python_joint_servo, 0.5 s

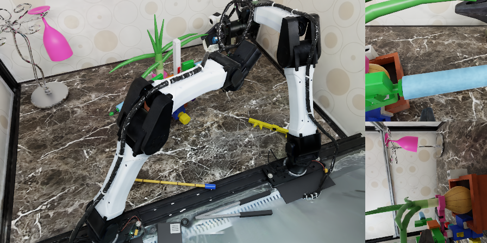R joints -5 129 114 -53 -79 22, 489 -182 222, 16 97 -18, -2 -18 -98, 0. L joints -67 127 116 -44 -52 -49, 338 -125 198, 86 1 -51, 0 -100 -1, 0. Camera -237 166 730, 59 -21 -78, -34 -94 0
right.servo_j([-0.086, 2.251, 1.996, -0.932, -1.372, 0.383])
right.gripper.move(0.000)
left.servo_j([-1.171, 2.211, 2.023, -0.772, -0.904, -0.848])
left.gripper.move(0.000)

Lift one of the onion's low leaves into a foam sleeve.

right.servo_j([-0.083, 2.226, 2.027, -1.010, -1.380, 0.372])
